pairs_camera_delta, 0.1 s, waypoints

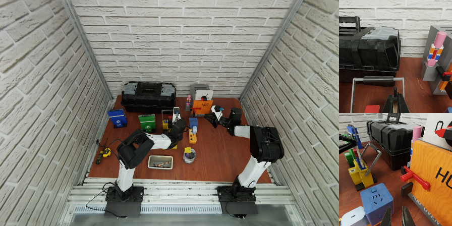R 250 22 928, -82 -28 50, 54 -66 52, 13. L 38 12 900, -4 -67 74, 100 -3 3, 5. Camera 885, 1 -62 -78

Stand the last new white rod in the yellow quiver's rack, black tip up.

R: position x=+2 y=-1 z=+0 rotation rx=+0.2 ry=+0.5 rz=-0.1 grip=-1 | L: position x=+0 y=+6 z=+8 rotation rx=-0.2 ry=-0.2 rz=+0.1 grip=-5
